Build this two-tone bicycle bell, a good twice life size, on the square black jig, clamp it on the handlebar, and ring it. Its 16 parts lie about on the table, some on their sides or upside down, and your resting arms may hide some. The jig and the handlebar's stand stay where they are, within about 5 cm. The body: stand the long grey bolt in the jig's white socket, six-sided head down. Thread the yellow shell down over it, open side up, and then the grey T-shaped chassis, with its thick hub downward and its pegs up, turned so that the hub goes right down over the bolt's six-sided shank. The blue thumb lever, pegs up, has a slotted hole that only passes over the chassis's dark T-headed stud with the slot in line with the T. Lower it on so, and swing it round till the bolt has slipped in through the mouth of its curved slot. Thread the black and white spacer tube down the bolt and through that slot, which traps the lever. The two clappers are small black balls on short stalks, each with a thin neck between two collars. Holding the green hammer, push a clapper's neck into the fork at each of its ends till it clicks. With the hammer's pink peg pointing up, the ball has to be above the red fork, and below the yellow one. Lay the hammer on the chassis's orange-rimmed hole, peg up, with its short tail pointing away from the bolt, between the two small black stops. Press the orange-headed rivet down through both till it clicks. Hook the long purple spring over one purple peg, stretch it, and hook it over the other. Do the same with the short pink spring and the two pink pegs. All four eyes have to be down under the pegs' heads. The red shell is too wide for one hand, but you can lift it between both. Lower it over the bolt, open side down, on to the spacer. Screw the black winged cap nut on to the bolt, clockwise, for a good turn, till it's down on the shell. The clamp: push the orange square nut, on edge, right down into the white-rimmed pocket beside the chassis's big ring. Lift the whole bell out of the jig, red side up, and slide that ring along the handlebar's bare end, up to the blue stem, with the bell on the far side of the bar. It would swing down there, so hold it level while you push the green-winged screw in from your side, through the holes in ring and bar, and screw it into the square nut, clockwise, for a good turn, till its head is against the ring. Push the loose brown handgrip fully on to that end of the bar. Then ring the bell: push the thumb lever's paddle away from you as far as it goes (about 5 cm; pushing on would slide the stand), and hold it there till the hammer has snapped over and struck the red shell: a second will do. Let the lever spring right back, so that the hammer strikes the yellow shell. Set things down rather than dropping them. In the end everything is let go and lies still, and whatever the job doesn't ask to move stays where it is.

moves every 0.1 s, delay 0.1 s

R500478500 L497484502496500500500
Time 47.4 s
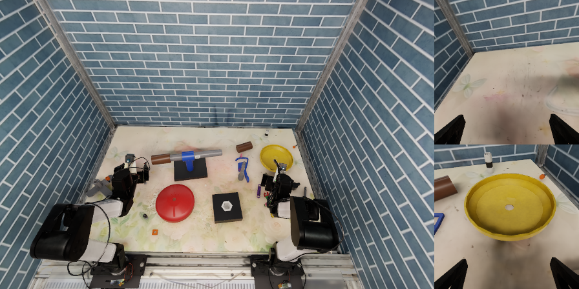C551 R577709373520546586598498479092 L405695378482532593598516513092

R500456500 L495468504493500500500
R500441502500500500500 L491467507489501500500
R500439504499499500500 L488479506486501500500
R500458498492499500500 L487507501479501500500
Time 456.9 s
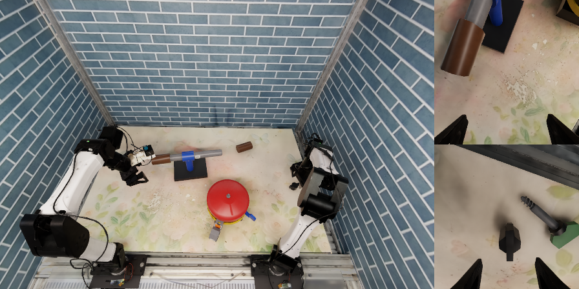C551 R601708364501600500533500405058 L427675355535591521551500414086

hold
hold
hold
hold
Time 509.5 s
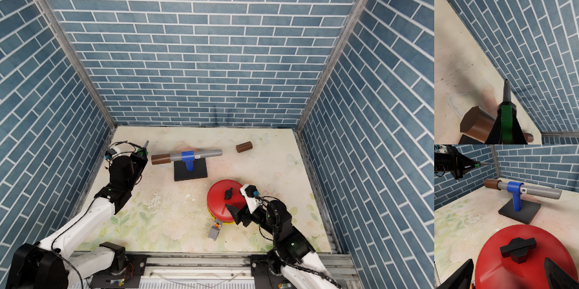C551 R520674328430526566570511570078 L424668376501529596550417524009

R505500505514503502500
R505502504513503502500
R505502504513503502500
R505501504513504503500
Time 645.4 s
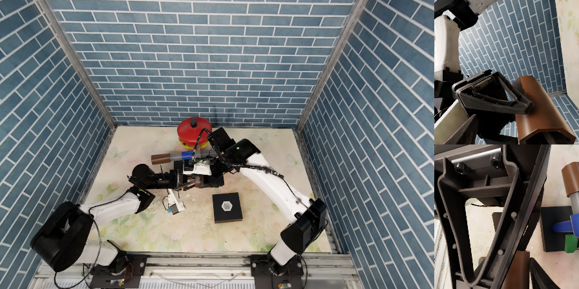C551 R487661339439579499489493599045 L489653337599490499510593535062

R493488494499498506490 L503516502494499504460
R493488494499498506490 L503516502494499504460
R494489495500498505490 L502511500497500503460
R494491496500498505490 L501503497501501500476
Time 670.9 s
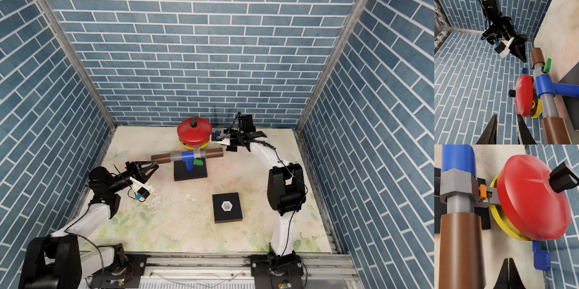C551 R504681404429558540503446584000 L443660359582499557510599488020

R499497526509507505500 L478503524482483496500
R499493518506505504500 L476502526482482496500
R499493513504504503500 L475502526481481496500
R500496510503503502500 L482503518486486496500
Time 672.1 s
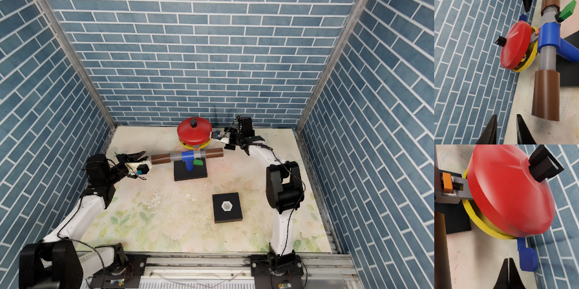C551 R504683411430551550513440579000 L427666374552522582527587459020

R499497501 L494496510495496498500
R500498500 L494496510495496497500
L495496509496496497500
L497496507497498498500
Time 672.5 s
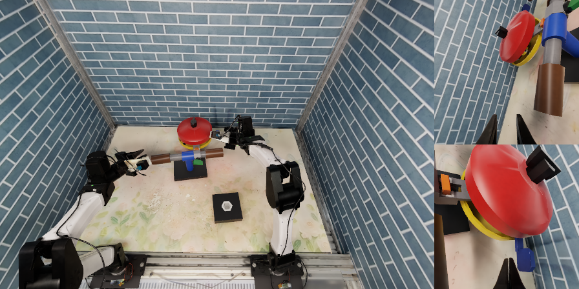C551 R504682411430550551513439578000 L425666376548527584530585456020

L500495505
L501494504
L502494504
L502493504
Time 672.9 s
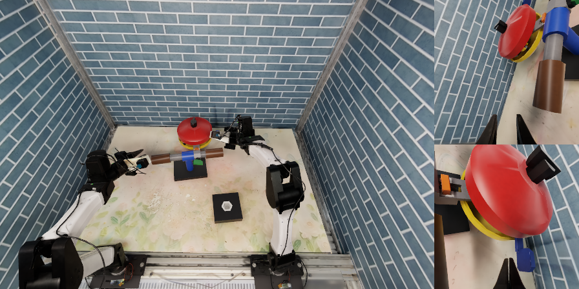C551 R504682411430550551513439578000 L424667377546529584531583454020

L502493503
L503494502
L503496500
L502498500
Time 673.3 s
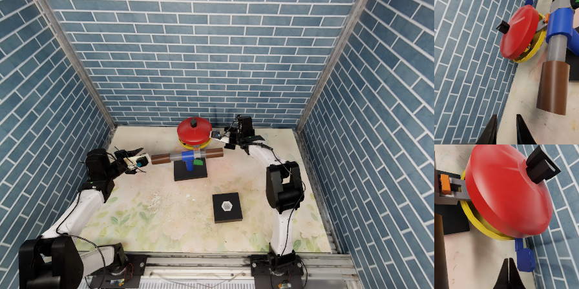C551 R504682411430550551513439578000 L424665378546529584532583454020

L502498500
L501498500
hold
hold
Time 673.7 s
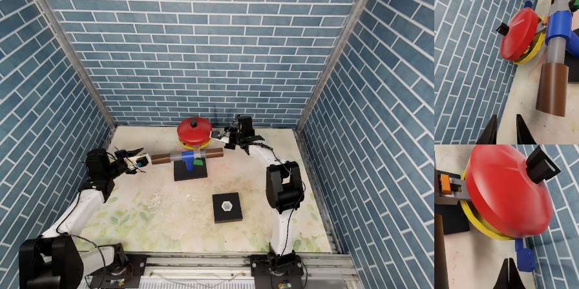C551 R504682411430550551513439578000 L424665378547528583532583454020

hold
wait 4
R500504507
R501507514
R501509521
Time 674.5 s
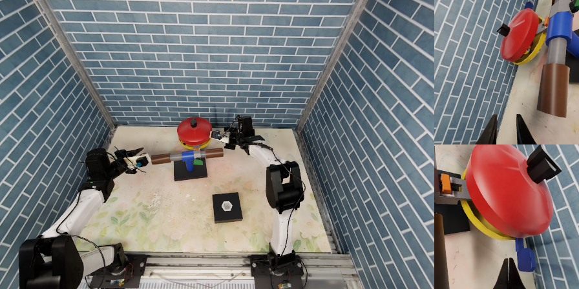C551 R504682412430550551513439578000 L424665378547528583531583454020

R503510524501499501500
R506507525
R508503525
R506498526
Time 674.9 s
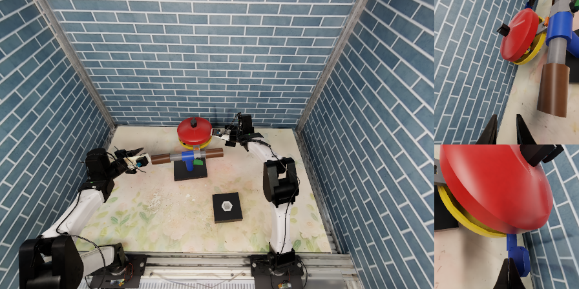C551 R506686419430551551513439578000 L424665378547528584532583454020

R506496527
R505497520
R506497520
R506497521
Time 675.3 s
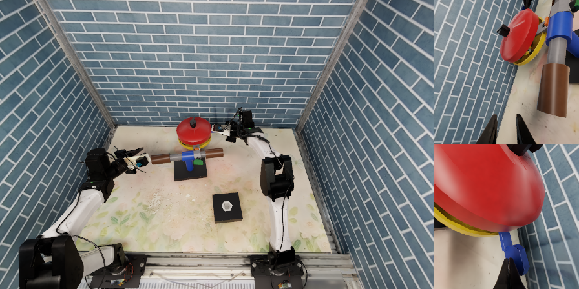C551 R506686425428550548512440579000 L424665378547528584532583454020

R506496524502502499500
R506497519503502499500
R505497517503502499500
R504497517503502500500
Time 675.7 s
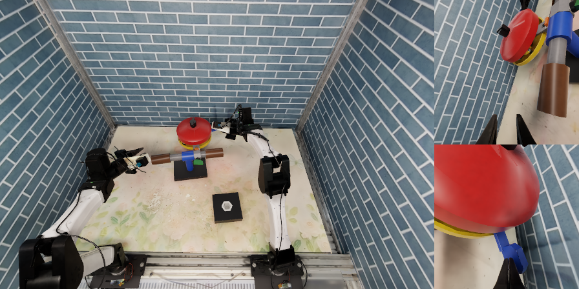C551 R505686429428551547511442580000 L424665378547528584532583454020

R504496519504503500500
R503496519504503500500
R503496519504503500500
R502495520505503500500
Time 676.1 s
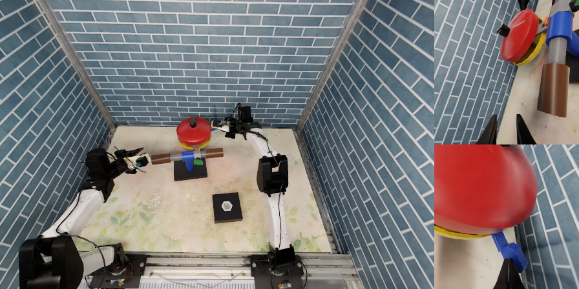C551 R505686431428552546511442581000 L424665378547528584532583454020

R503496517505503500500
R504495513505503500500
R504495512504503500500
R504495512505503500500
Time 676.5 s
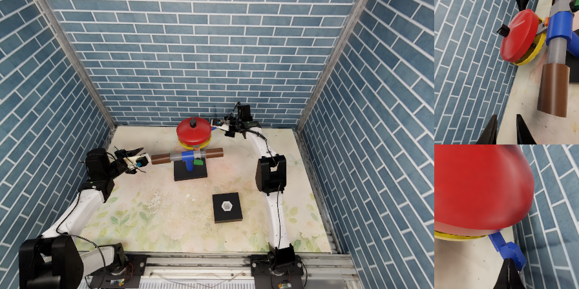C551 R504686433428552547511442581000 L424665378547528584532583454020

R504495512505503500500
R504496512505503500500
R504495512505503500500
R503495511505502500500
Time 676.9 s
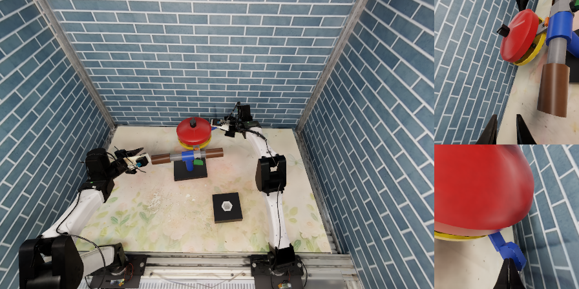C551 R504686433428551547511442580000 L424665378547528584532583454020

R503495509504502500500
R503495507503502500500
R503495505503502500500
R503495505503502500500
